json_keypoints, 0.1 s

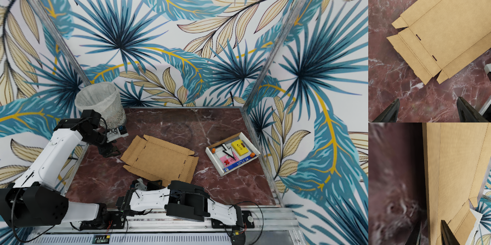R 155 58 21, 66 -28 -70, 64 -28 72, 25. L 290 267 183, 17 -29 -94, -86 -51 0, 75. Camera -38 -64 798, 62 -1 -78, -1 -100 1
{"right": {"points": [75.4, 91.7, 104.4, 140.6, 64.5, 4.8, 169.2, 51.8, 37.1]}, "left": {"points": [269.5, 301.4, 295.6, 249.5, 242.8, 182.5, 331.0, 290.7, 182.7]}}

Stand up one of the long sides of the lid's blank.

{"right": {"points": [64.5, 94.8, 153.3, 132.1, 67.1, 55.4, 160.7, 55.2, 89.4]}, "left": {"points": [269.5, 301.3, 295.6, 249.5, 242.7, 182.4, 331.1, 290.6, 182.7]}}
